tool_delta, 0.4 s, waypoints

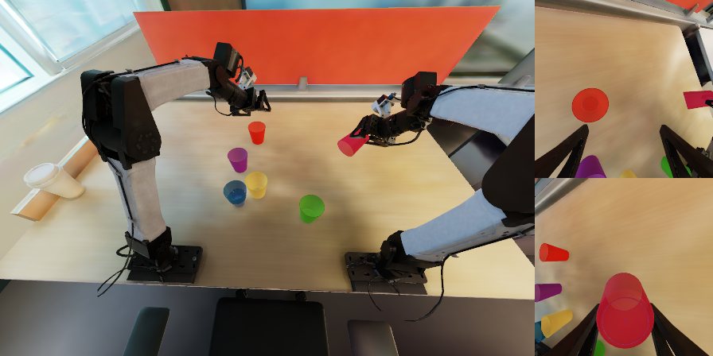R 313 416 458, -31 82 48, 91 40 -8, 60. L -43 379 572, 56 73 38, 82 -43 -39, 94. Camera 567, -2 82 58, 100 2 0

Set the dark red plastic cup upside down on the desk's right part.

R494558505471495482494 L485456527532488518501
